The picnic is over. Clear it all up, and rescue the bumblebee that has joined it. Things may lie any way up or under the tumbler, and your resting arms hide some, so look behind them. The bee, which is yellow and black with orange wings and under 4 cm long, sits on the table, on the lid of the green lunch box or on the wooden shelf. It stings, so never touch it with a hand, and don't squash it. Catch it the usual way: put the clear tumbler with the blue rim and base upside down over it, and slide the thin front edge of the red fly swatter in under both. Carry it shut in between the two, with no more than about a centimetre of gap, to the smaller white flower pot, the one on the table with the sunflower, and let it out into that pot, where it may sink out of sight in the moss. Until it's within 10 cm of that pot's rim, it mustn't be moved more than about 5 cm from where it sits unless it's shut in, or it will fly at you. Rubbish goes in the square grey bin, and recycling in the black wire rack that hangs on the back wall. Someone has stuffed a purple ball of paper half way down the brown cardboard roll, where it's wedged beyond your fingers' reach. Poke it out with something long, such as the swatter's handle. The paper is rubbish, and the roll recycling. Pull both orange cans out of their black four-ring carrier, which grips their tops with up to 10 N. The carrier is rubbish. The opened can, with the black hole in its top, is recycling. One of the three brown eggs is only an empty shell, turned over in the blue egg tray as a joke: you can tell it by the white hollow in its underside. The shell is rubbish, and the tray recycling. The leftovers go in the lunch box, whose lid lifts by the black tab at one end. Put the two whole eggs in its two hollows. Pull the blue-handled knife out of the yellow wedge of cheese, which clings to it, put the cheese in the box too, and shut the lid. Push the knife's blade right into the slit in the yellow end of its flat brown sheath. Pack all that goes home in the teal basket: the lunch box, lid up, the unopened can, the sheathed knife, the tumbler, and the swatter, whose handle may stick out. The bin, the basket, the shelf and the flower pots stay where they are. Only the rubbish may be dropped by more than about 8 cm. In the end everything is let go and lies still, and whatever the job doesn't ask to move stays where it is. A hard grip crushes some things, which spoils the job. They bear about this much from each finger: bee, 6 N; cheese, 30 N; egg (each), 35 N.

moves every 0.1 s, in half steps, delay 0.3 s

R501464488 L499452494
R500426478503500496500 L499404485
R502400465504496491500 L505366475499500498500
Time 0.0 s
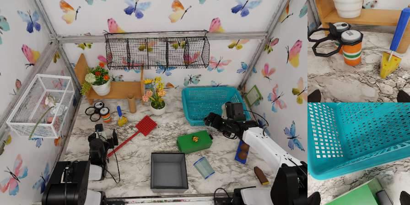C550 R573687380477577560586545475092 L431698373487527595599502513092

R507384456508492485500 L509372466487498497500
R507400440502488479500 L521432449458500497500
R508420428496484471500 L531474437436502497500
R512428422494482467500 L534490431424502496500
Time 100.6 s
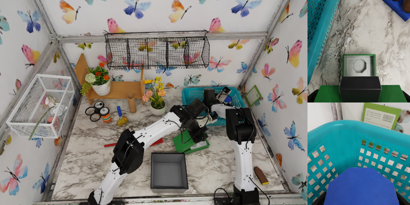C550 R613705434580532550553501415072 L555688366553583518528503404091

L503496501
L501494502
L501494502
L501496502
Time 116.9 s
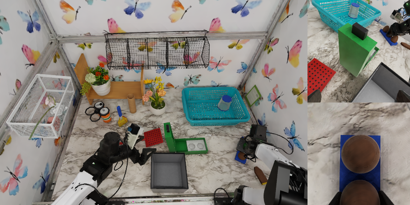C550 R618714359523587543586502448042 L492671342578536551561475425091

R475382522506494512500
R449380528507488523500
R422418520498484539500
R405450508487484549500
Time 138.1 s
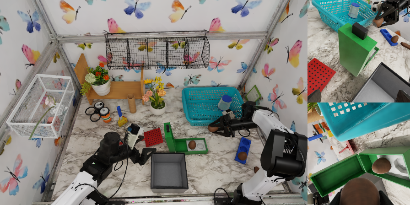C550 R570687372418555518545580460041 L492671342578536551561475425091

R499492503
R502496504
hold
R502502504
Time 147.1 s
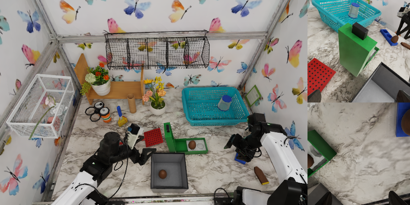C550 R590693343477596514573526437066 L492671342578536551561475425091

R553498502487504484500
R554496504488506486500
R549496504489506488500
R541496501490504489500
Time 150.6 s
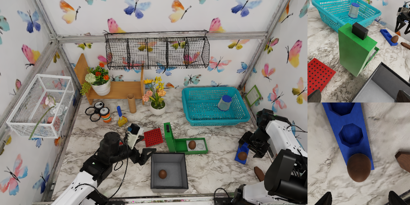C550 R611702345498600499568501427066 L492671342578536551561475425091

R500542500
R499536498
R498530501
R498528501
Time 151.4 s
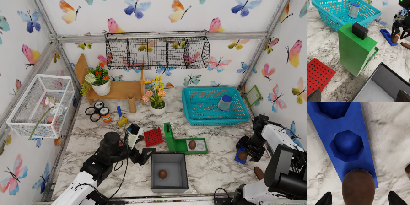C550 R612711346499600500568501426066 L492671342578536551561475425091

R496518497
R497514495
R495514494
R494514492
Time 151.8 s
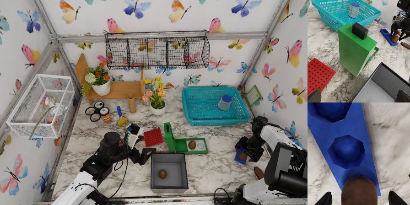C550 R612713347499600501568501426066 L492671342578536551561475425091

R493514490
R495510491
R498506496
hold
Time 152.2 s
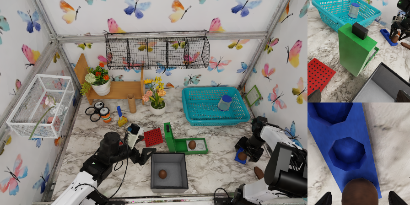C550 R612714347499600501568502426066 L492671342578536551561475425091

hold
R499500498500500500495
R499500498500500500495
R499498498500500500492
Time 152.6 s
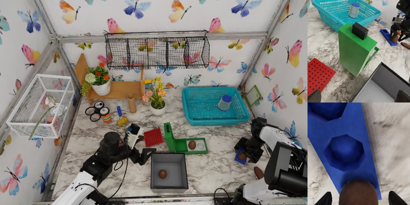C550 R612715346499600501568501426066 L492671342578536551561475425091

R500498500500500500492
R500498500500500500492
R500498500500500500492
R500498500500500500492
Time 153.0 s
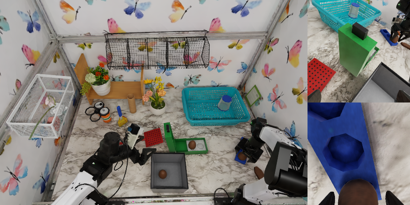C550 R612715346499600500568501426057 L492671342578536551561475425091

R500498500500500500492
R500498500500500500492
R500498500500500500492
R500498500500500500492
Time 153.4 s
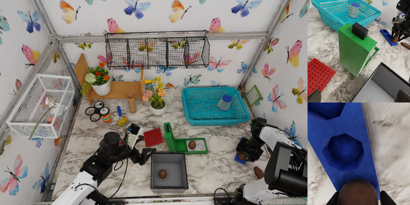C550 R612715346499600500568501426043 L492671342578536551561475425091

R500498500500500500495
R500498500500500500495
R496454502502500499506
R494408501
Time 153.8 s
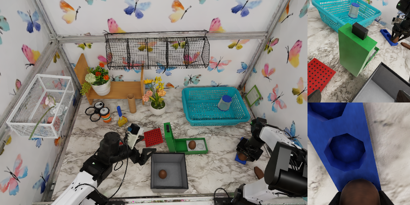C550 R612715346498600500568501426042 L492671342578536551561475425091

R470400511504504498500
R444414518504506498500
R435454504498508501500
R429482503492512502500
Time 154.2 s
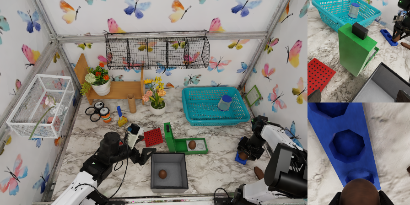C550 R611709347499600501568501426042 L492671342578536551561475425091

R430492513496518500500
R422494527500518500500
R421498534500520500500
R419498535502522499500
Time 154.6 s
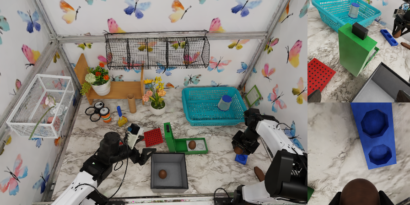C550 R599701349498600500567501426042 L492671342578536551561475425091

R418494538504522500500
R445494528504518500500
R445494528504520500500
R439494529502518499500
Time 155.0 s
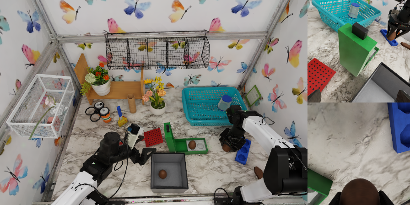C550 R585702353499600498564499423042 L492671342578536551561475425091

R426494531502516499500
R443496525502514499500
R456498520502514499500
R463500519502512499500
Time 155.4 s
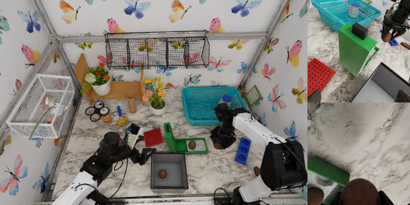C550 R575701356499600499560500420042 L492671342578536551561475425091

R461500520502510499500
R465500520502508499500
R472500519504508500500
R477498516504506500500
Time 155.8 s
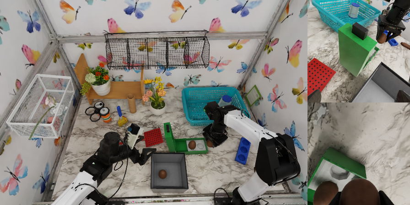C550 R569702358499600499556499417042 L492671342578536551561475425091

R479498515504506500500
R478498518
R476500519
R478500518
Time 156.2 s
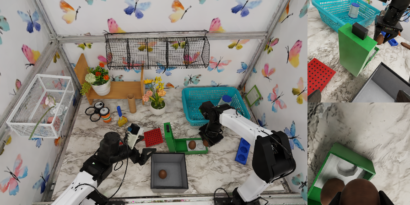C550 R565702359499600499554499416042 L492671342578536551561475425091

R484500517
R489498514
R493498513
R493498513
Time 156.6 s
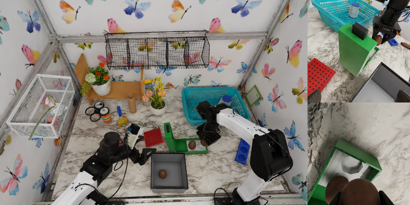C550 R563703360500600499553499415042 L492671342578536551561475425091

R493498513
R493498513
R495498512
R497498508
R500500504
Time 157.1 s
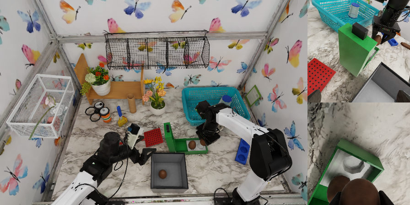C550 R562702360499600499552500415042 L492671342578536551561475425091

hold
hold
hold
R500516500499502498500
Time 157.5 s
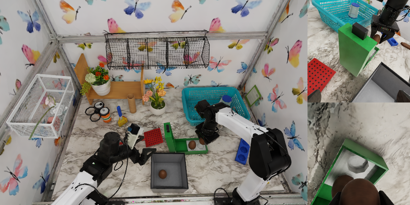C550 R561702361499600500552501415042 L492671342578536551561475425091

R497532499500504496500
R496544497
R501548493
R505544493
R506538495
R506532495
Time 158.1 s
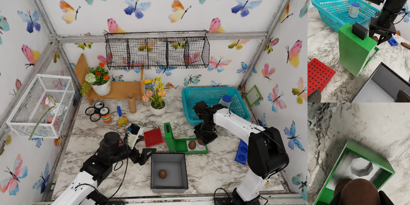C550 R560706362500600501552501414042 L492671342578536551561475425091

R507530496
R509528495
R510528497
R511528494
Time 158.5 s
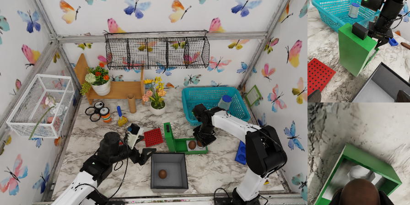C550 R560710362500600501551501414042 L492671342578536551561475425091

R512522494
R513518491
R513512491
R512512489
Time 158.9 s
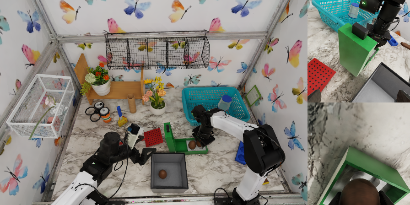C550 R560713363500600502551502414042 L492671342578536551561475425091

R514512488
R514512488
R511510490
R508506494
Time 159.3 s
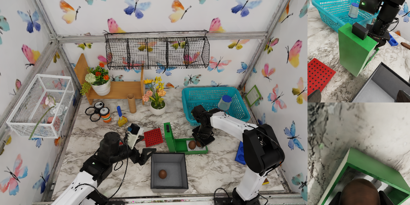C550 R560713363500600502551502414042 L492671342578536551561475425091

R504502498
hold
hold
hold
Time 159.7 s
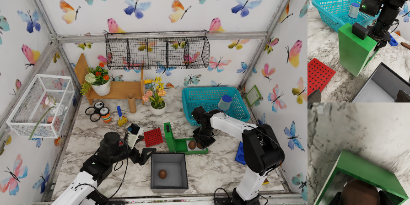C550 R561714362501600500551500414042 L492671342578536551561475425091

R500500500500498500514 L500500500500500500460
R500500500500498500510 L500500500500500500460
R500500500500498500505 L500500500500500500471
L500500500500500500492
hold
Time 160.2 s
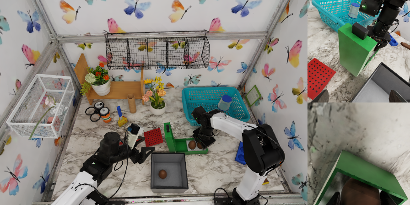C550 R561715362501600500551500414050 L492671342578536551561475425063

hold
hold
hold
R499470498 L480500522496498509500
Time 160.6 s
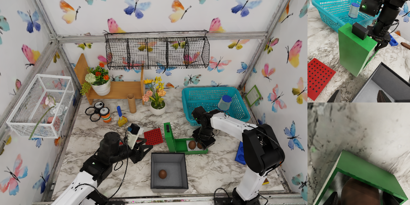C550 R561715362501600500552500414052 L492671342578536551561475425045

R499440498503500501500 L459498543493494517500
R496410497 L445494560491492522500
R496412502505500502500 L460500541492498520500
R523432493510494497500 L461512534489500522500
R551462476511488490500 L455514535487500523500
R571476468513482486500 L443508552486496525500
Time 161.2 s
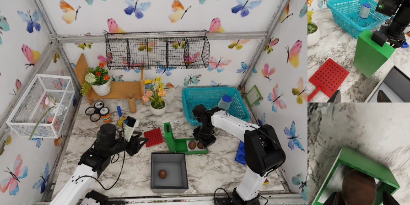C550 R561707363501600501552501414052 L484670352571544555568477430045

R560482476511486487500 L458510535488498520500
R558484486516482487500 L459514530486498521500
R557490489519480488500 L454516533484496522500
R569494480521476485500 L439514552484492526500
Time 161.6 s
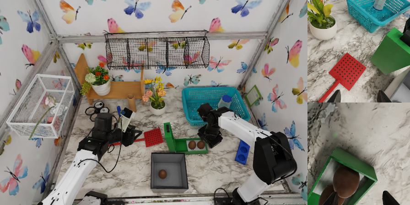C550 R568704359505600504556501417052 L477670360564553555573481434045

R556488491520480487500 L447516541487492523500
R555486497522478486500 L445520537486492525500
R559490497522478486500 L441520539484492526500
R571494488523476484500 L431516554483488529500
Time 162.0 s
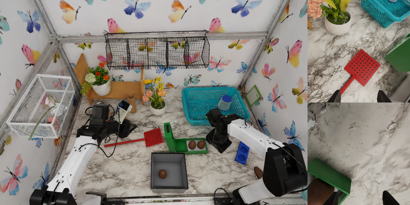C550 R578704354511599510563501422052 L470670368557562554577484438045

R555490494522480486500 L442518541484490526500
R555488498524476485500 L442520537482490527500
R560490498523474484500 L439518538482490525500
R571492493525474483500 L431516549481488528500
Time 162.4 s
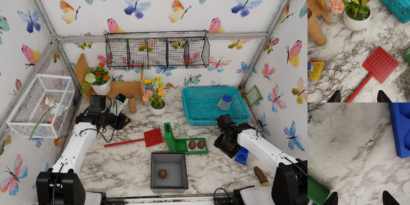C550 R588705350516597518569502428052 L462671377546570554581490443045

R552488500521478485500 L443520534482490523500
R541486506520476487500 L451522523481492521500
R534488509520476490500 L455520517482492518500
R533490508519478493500 L456516523484492517500
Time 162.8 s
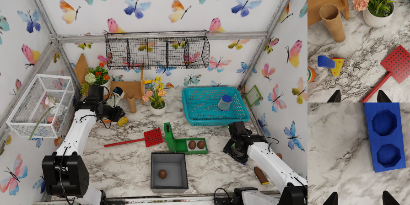C550 R598705345521594527575502434052 L454671386535578552585497448045

R524490508518478495500 L458518519486492516500
R514488513519478497500 L465518511485494515500
R508488516517480498500 L470518507486494512500
R505488518515482499500 L473514505487496509500
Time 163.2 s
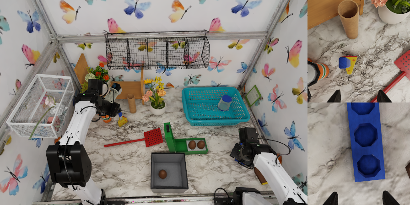C550 R606706343524591534581501441052 L447672392525583550587502452045

R505488518515484499500 L475516504487496509500
R502488517514488502500 L479516502488496508500
R500486518513492500500 L489520497490496503500
R501484520511496499500 L496522493491498496500
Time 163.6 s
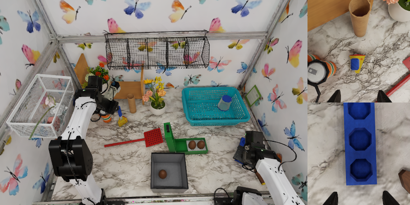C550 R608706342524589538584500445052 L445673394521585548588505453045

R498486519509498500500 L501520493491498496500
R498486519509500500500 L499520494491498496500
R498486519511500499500 L501520493491498496500
R500484518511500499500 L501520493491498496500
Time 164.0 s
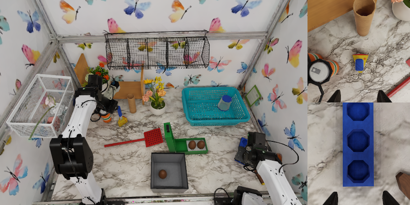C550 R609706342524589539585500447052 L444673395519586548588506454045

R500484518512500501500 L501520493491498496500
R498484519512500501500 L501520493491498496500
R500484518512500501500 L501520493491498496500
R498486514509500500500 L498516492492498497500
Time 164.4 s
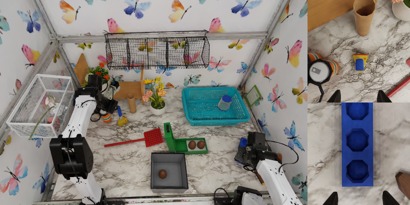C550 R609706342524589538585499447052 L444673395520586548588506454045

R498488510507500501500 L498512492
R497492506 L499506494
R497494506
R497496504
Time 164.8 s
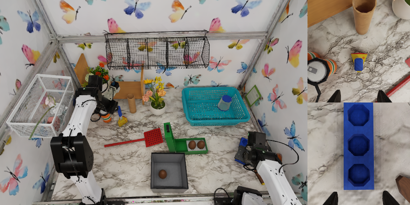C550 R610705343525588541585501447052 L444675395520587545589503454045

R497496504
R499496503
hold
hold
